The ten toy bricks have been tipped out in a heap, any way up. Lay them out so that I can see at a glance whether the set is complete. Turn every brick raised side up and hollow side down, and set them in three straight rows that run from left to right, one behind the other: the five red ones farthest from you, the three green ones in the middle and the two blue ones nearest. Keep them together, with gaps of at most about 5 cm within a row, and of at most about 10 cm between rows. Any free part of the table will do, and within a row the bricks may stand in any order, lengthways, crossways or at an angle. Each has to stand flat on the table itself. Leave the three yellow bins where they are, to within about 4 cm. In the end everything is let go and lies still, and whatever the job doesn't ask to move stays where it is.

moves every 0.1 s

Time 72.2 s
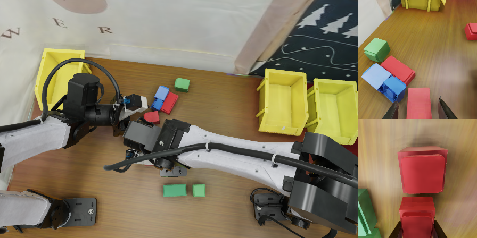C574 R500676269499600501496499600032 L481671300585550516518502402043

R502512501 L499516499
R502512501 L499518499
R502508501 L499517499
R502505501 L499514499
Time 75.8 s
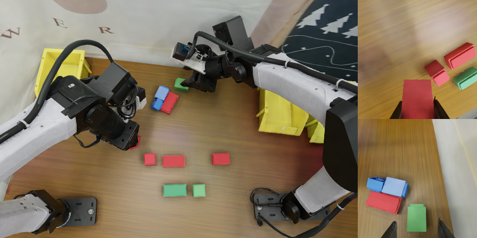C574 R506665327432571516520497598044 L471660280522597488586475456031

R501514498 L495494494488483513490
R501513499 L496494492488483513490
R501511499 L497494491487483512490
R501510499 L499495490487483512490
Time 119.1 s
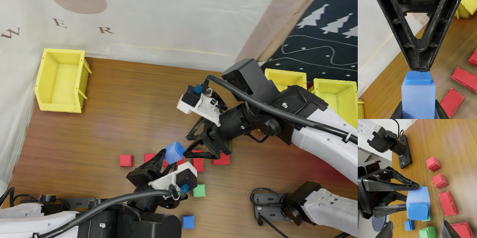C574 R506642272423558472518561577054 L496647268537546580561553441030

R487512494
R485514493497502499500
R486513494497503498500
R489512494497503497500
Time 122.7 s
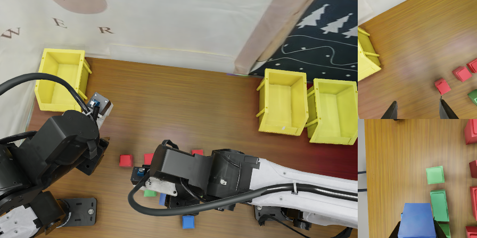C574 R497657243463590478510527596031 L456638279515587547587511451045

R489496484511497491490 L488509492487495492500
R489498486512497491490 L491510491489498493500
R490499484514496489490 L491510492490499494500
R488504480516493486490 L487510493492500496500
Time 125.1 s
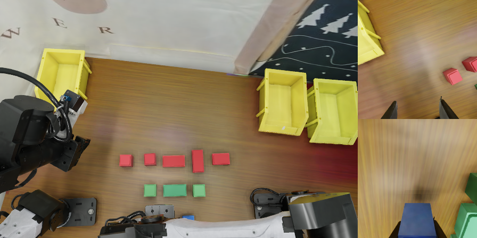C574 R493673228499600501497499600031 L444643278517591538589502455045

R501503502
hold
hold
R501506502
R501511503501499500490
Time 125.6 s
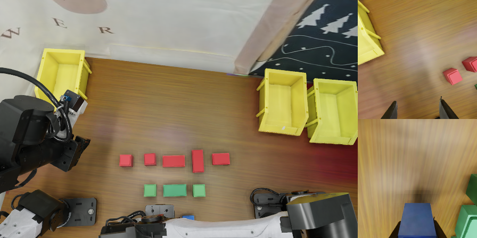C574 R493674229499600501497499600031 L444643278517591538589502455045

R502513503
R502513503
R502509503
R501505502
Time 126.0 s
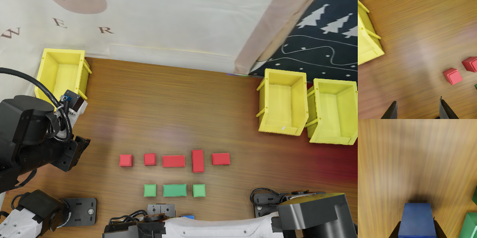C574 R494678229499600501497499600031 L444643278517591538589502455045

R501502502501499500516
R500502502501499500516
R498498502500499501514
R495493501500499502500
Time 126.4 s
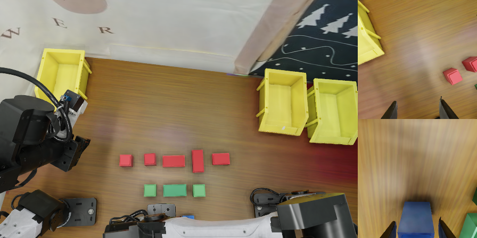C574 R494679229499600502497498600046 L444643278517591538589502455045

R492479500500499504500
R490465500500499506500
R489452503499500507500
R488443506499501508500
R498446512499501508500
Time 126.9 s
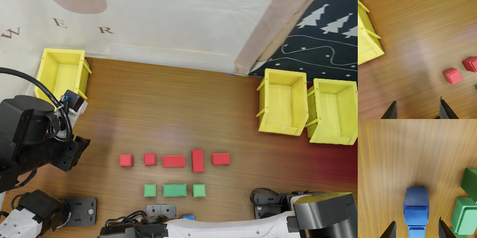C574 R494670229500600502497498600046 L444643278517591538589502455045

R509455519500501508500
R520464526500501506500
R528472529501501504500
R533479529
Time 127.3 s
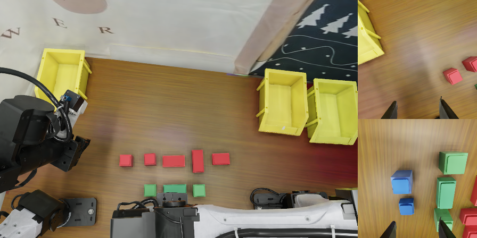C574 R500660236495600502500498600046 L444643278517591538589502455045

R535481529501501502500
R535482529501501502500
R534482529502501502500
R534484528502502503500
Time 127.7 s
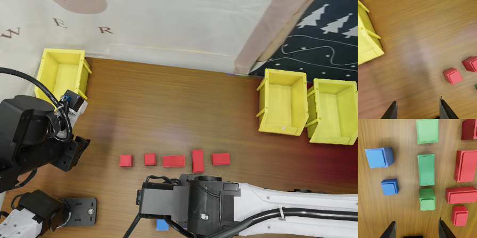C574 R511656246494600503504497600046 L444643278517591538589502455045

R535485528502502503500
R536486528502502502500
R536487528502502502500
R536489524500501502500
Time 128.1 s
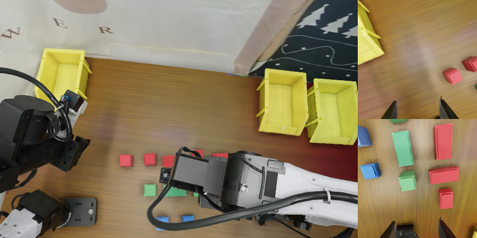C574 R522653255493600505511496599046 L444643278517591538589502455045

R535490520498501502500
R533490519498500503500
R532489520499500504500
R532488520500500504500
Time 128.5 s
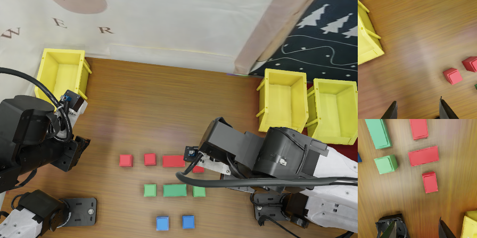C574 R533650264491599506518495598046 L444643278517591538589502455045

R531488520500500504500
R526486521502500505500
R522483521503499506500
R520484518502499505500
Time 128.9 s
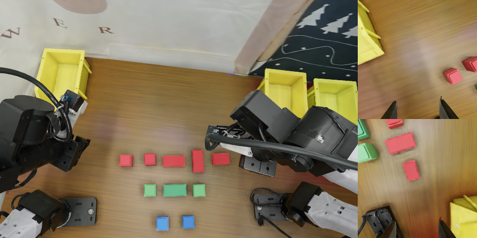C574 R543648272489599509524494597046 L444643278517591538589502455045

R518485515502499505500
R514485514503498505500
R512484513503498506500
R510487512502498504500
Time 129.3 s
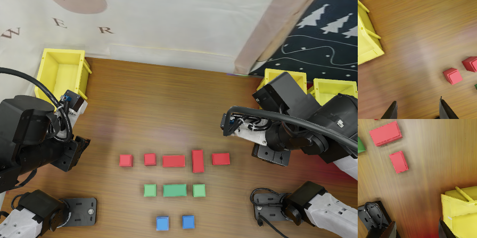C574 R549647277489599510528493596046 L444643278517591538589502455045

R508490510500498503500
R504491507
R504492506500498502500
R503491505
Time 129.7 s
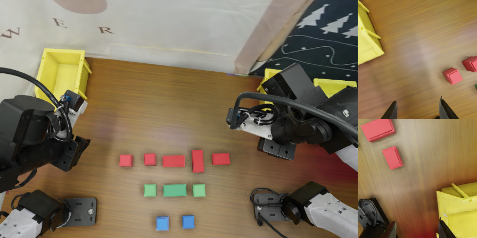C574 R552647279490599509528494596046 L444643278517591538589502455045

R504491506502499502500
R502491504
R503492504
R504492505502500501500
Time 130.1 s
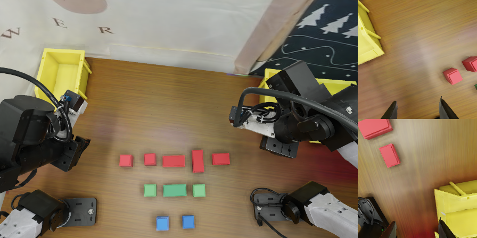C574 R554647280490599509528494596046 L444643278517591538589502455045

R505493505
R503493504
R502493503
R500493502
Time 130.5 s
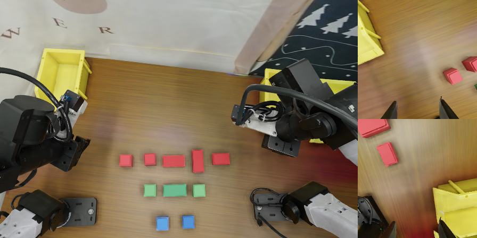C574 R555647281491599510529493596046 L444643278517591538589502455045

R500493502
R500493502
R500493502
R500493502
R500494502
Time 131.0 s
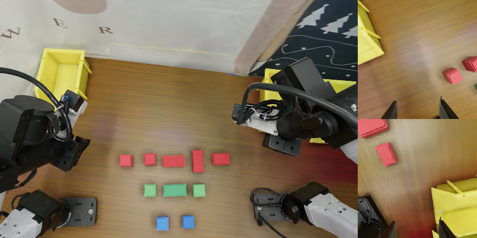C574 R555646282490599511528492596046 L444643278517591538589502455045

R499495501
R499497500
R499498499
hold
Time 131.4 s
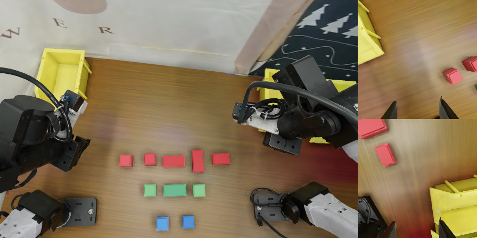C574 R555646282490599511528492596046 L444643278517591538589502455045

hold
hold
hold
hold
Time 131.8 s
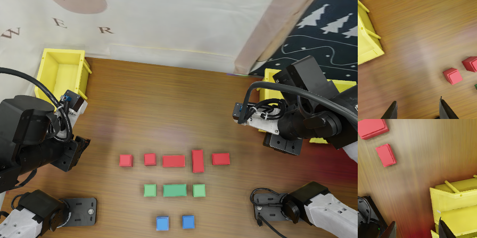C574 R555645282489599512528492596046 L444643278517591538589502455045

hold
hold
hold
hold
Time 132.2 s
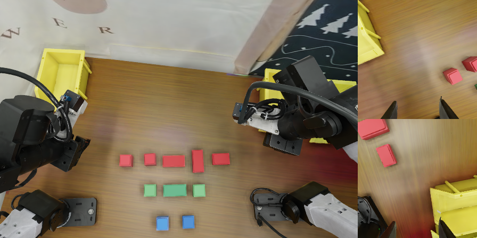C574 R555645282489599512528492596046 L444643278517591537589502455045

hold
hold
hold
hold
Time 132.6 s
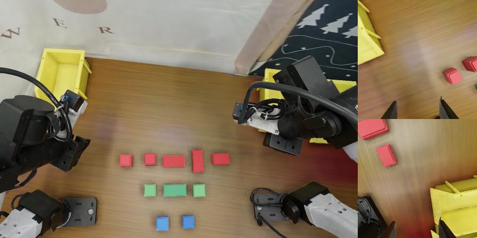C574 R555645282489599512528492596046 L444643278517591537589502455045

hold
hold
hold
hold
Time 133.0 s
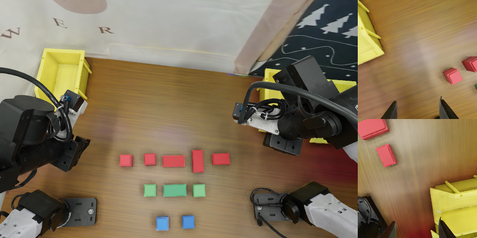C574 R555645282489599512528492596046 L444643278517591537589502455045

done
